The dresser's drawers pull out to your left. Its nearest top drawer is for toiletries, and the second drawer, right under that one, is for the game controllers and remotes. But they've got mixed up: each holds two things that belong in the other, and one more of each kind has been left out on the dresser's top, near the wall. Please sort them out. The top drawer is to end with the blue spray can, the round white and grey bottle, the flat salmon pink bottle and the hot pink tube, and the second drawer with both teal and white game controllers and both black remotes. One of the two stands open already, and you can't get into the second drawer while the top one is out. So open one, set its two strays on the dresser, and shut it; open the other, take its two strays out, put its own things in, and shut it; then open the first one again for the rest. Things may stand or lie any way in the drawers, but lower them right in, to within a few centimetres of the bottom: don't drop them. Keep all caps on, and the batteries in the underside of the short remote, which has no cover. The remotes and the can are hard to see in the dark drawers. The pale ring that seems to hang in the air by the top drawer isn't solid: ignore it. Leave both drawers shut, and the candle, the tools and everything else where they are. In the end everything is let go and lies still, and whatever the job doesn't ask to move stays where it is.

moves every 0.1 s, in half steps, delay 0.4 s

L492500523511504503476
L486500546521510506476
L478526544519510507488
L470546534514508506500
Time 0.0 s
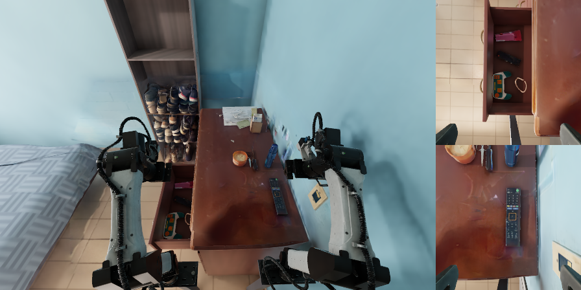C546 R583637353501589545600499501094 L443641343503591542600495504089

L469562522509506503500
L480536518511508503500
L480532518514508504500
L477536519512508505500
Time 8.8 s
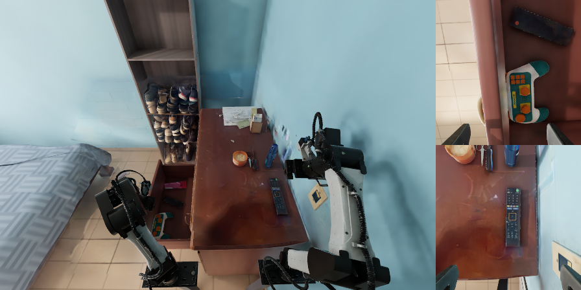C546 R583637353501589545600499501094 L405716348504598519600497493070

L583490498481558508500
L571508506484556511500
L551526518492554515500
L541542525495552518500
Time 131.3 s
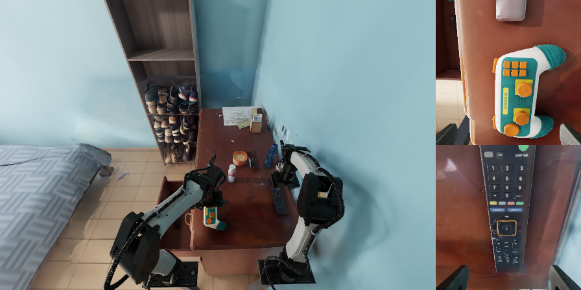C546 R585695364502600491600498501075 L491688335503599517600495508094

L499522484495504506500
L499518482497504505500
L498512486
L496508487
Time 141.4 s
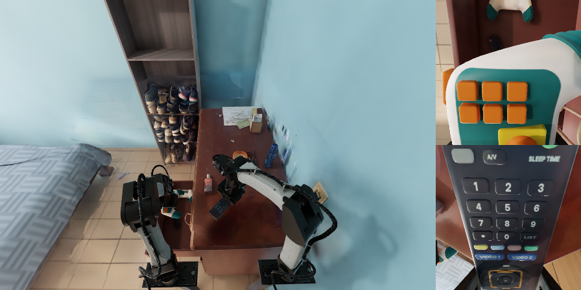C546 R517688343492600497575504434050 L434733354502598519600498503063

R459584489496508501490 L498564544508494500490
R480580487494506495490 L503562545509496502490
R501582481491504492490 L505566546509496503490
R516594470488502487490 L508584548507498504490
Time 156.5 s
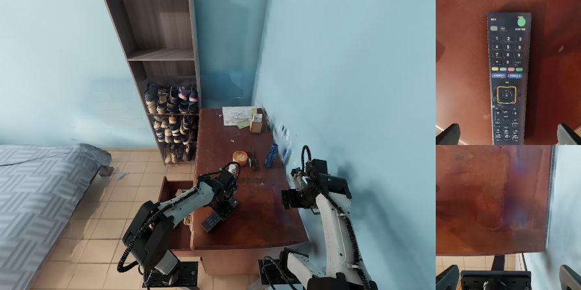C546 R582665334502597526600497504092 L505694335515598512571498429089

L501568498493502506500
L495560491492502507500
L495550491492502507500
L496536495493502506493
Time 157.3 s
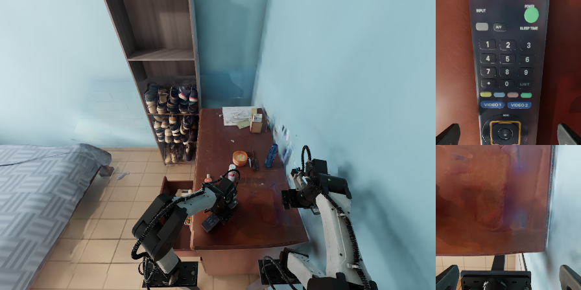C546 R582665334502597526600497504092 L505709335514599510571497429086

L497520497495502504486
L497516497495502504486
L499508498499500502486
L500502500500500500486
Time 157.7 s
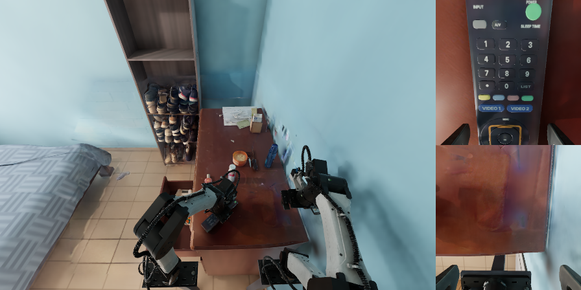C546 R582665334502597526600497504092 L505710335514599510571497429067

L500502500500500500486
L502502499500500500493
L500502500500500500493
L500490500500500500493
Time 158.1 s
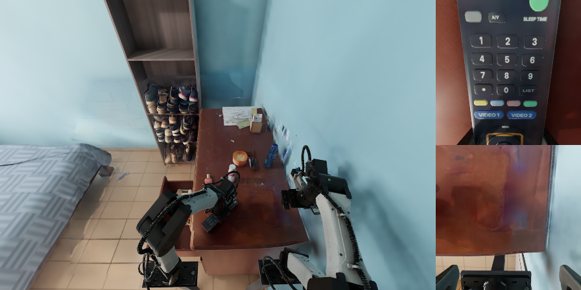C546 R582665334502597526600497504092 L504712335512599508571497429050

L502478499
L500454500
L502432501
L503434503
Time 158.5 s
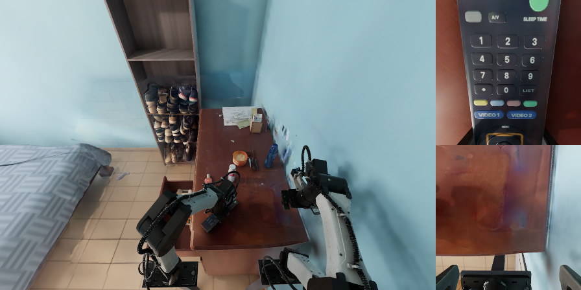C546 R582665334502597526600497504092 L504712335512599508571497429050

L506442505
L502454501
L502462499
L504462505
L506460507505500496490
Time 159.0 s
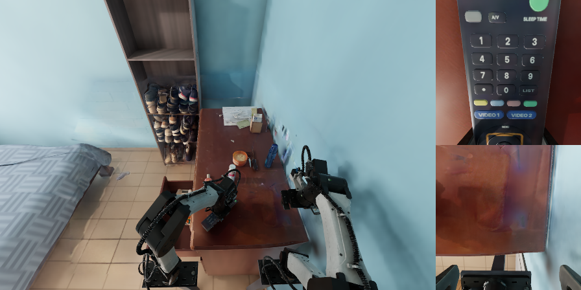C546 R582665334502597526600497504092 L504708335511599507571497429050

L507464508505500494490
L506476505
L500492500
L497502497
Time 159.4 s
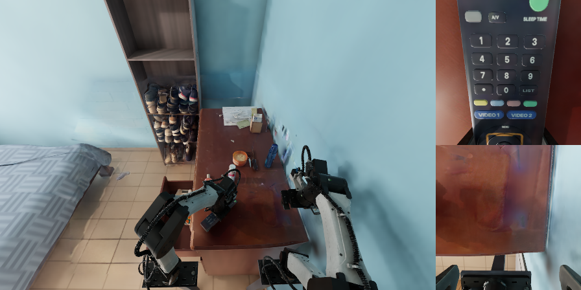C546 R582665334502597526600497504092 L504706334511599507571497429050

L498504499
hold
hold
hold
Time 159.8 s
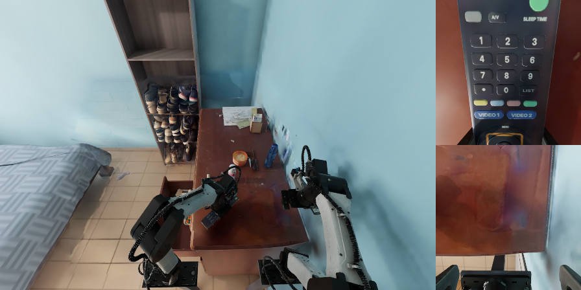C546 R582665334502597526600497504092 L505703335512599508571497429050

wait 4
L488494495497500503490
L476486488495498504490
L450478488494494502490
L427468492496488499490
L416466491497486497490
L411480487496484499490
L410492485494484500490
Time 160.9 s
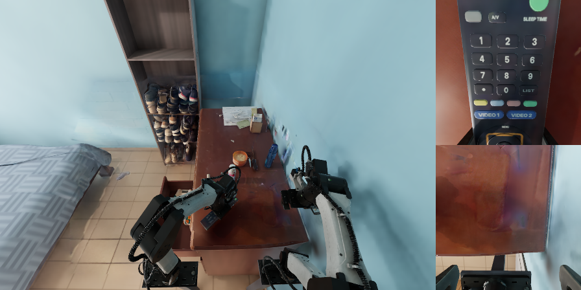C546 R582665334502597526600497504092 L503702334511599507571497430050

L409496487493480498490
L436500488493488498490
L439502493497486497490
L437508498499482496490
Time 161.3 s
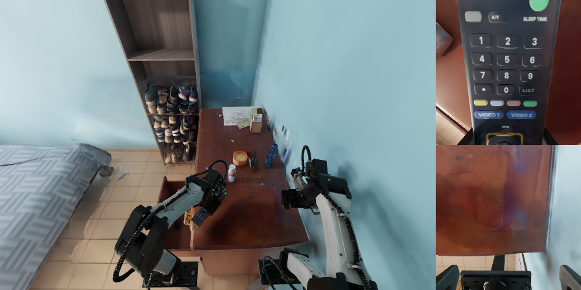C546 R582665334502597526600497504092 L487696337512599512580497440050

L423512502501476496490
L420514517507472496490
L427516530513474494490
L444516537517478495490
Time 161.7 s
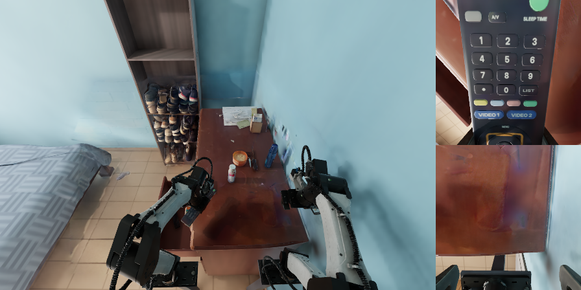C546 R582665334502597526600497504092 L477695337512598513585497448050

L444524535515474495490
L443534532513470494490
L450534523509474495490
L450544527507468494490
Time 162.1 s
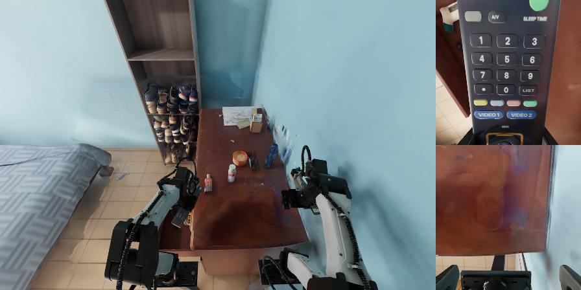C546 R582665334502597526600497504092 L463697339509598517593497464050

L449554532507462494490
L439568533505452496490
L436572529506450498490
L450556527508460500490
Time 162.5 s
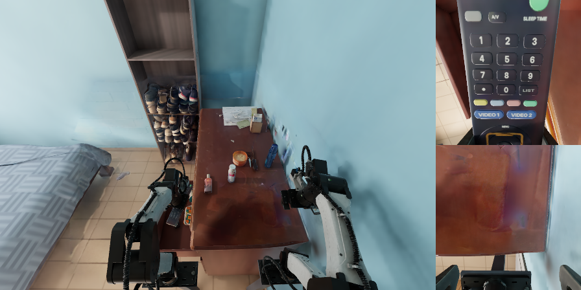C546 R582665334502597526600497504092 L455701342507597523597498476050

L448558528509458502490
L446566530509452502490
L455558524507460502490
L457566517507456502490
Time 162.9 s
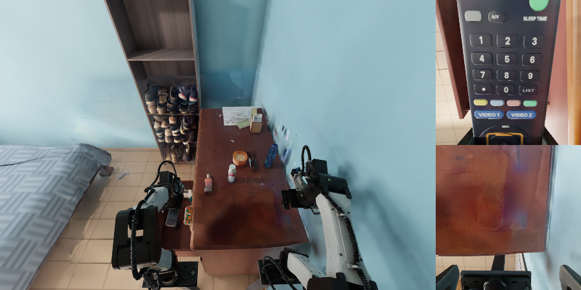C546 R582665334502597526600497504092 L447711345505597523600496497050

L459570516509452502490
L464560513507460502490
L465570508506456500490
L465574510509452502490
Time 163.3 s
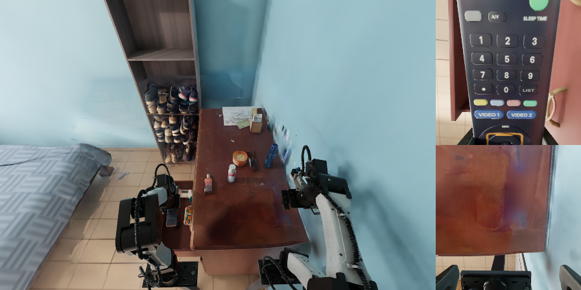C546 R582665334502597526600497504092 L442719347501597525599495514050

L469564507507458502490
L473572500504456501490
L471574502507452502490
L473566502507458502490
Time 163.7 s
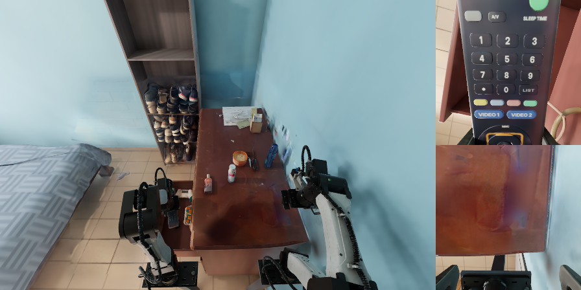C546 R582665334502597526600497504092 L439729348497597526595494532050

L475574493505454503490
L476576495505452503490
L477570494505456503490
L481576491504456501490
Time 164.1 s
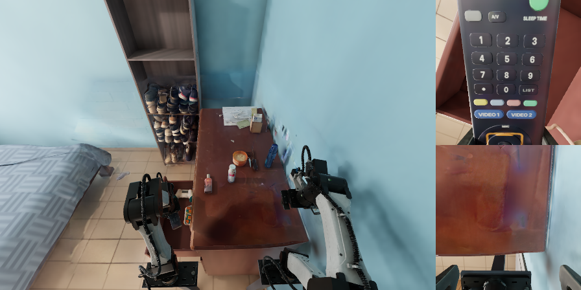C546 R582665334502597526600497504092 L437740348494597524587493548050

L480576497507454502490
L481576499507456504490
L485580498505456503490
L485580500506458505490
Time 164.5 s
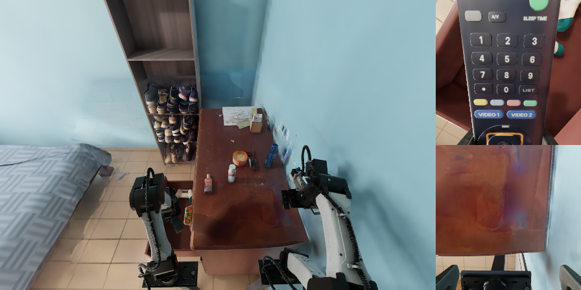C546 R582665334502597526600497504092 L436752345492597521576492565050

L485586498506456505490
L489590491503458503490
L493592483501462504490
L495592483501464504490
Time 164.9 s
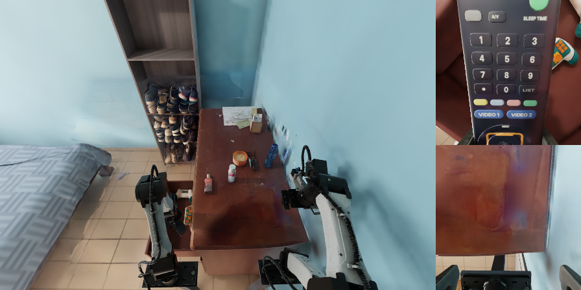C546 R582665334502597526600497504092 L436763343490598519564492576050

L495566485501472504490
L497566482501472504490
L496572480499472504490
L497592476497470505490
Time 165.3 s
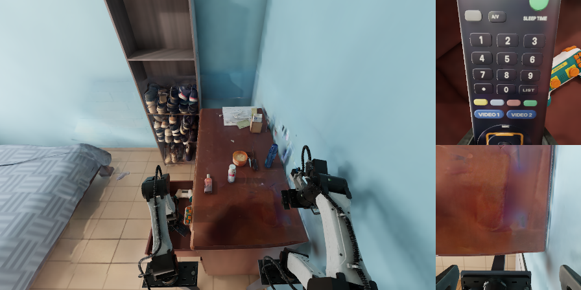C546 R582665334502597526600497504092 L436779342488598516549492587050

L499572469495476504490
L501570462493478504490
L499574463493476504490
L499586463493476504490
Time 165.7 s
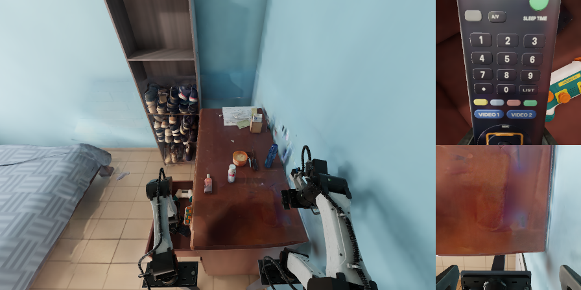C546 R582665334502597526600497504092 L436790342487598515538491592050

L502572456490480503490
L503560453488486503490
L503554460488492503490
L503552462488494503490
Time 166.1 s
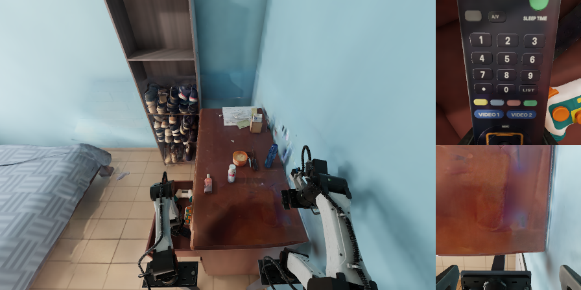C546 R582665334502597526600497504092 L436799341487598513531491595050

L505550453487496504490
L506544444484496503490
L508540443484498503490
L509534445484498503490
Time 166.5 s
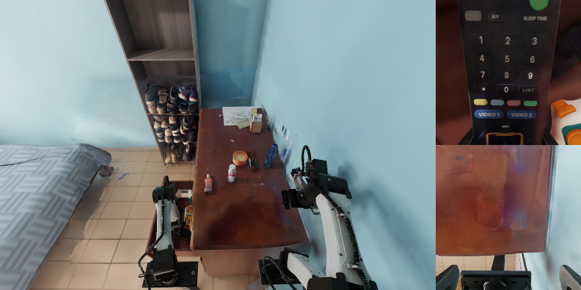C546 R582665334502597526600497504092 L436807342487598513527491596050

L507534446484498503490
L507534446484498503490
L509534445484498503490
L508528443484498503490
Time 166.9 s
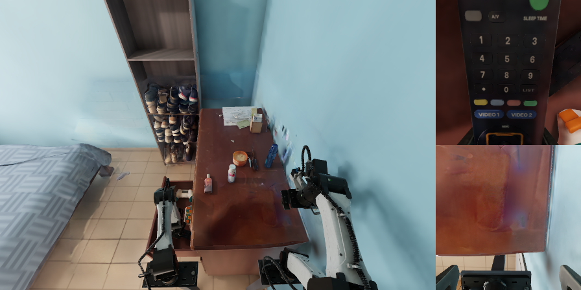C546 R582665334502597526600497504092 L436811341487598513527491596050

L508522443484498503490
L507518446486498502490
L507518446486498502490
L506518448486498502490
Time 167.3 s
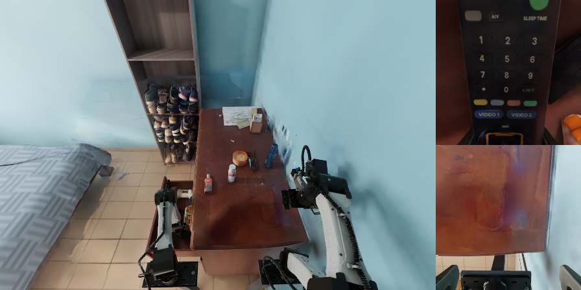C546 R582665334502597526600497504092 L436814341487598512527492596050

L506518448486498502490
L505514453488498501490
L503508468490498503490
L500502485
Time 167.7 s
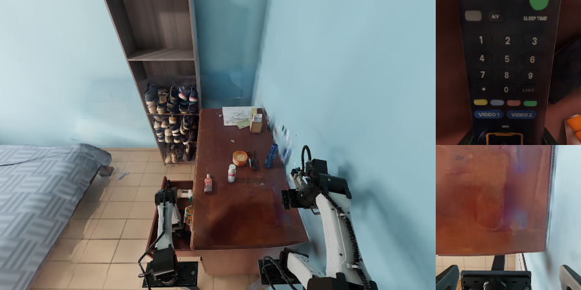C546 R582665334502597526600497504092 L436814340487599511527492596050

hold
hold
hold
hold
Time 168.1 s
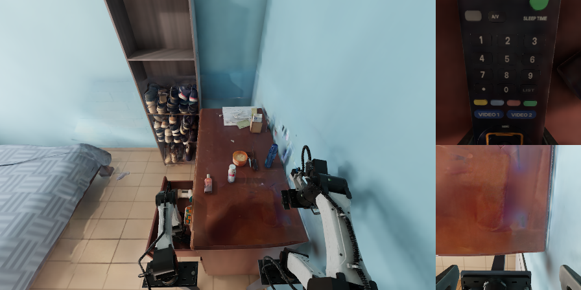C546 R582665334502597526600497504092 L437816335487599507527497596050

hold
L500508500
L500516500
L501516496499500498528
